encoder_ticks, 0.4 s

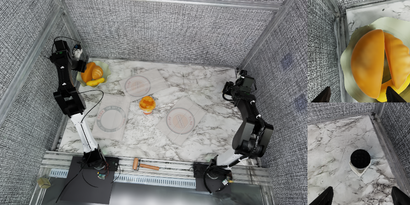R joints -14 97 69 -15 1 0, 459 -427 152, 71 -20 -67, -26 -97 1, 77. L joints 25 138 140 -62 9 29, 538 522 151, 51 6 -86, -10 -99 -12, 73. Camera -139 26 983, 48 1 -87, 7 -100 2
1892,3149,2829,1882,2062,2048,77,2330,3622,3636,1344,2149,2378,73

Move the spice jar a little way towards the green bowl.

1888,3155,2844,1861,2055,2050,76,2333,3643,3670,1268,2169,2396,73
